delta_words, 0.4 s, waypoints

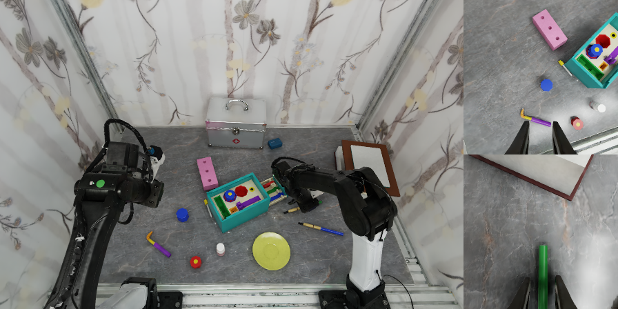R 301 857 462, 56 81 17, 29 0 -96, 27. L -211 618 368, 17 85 49, 95 0 -32, 25. Camera 881, 0 78 63, 100 0 0

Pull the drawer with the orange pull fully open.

R left 19 up 24 tipaway 0 open 3 L away 1 tipaway 0 open 1
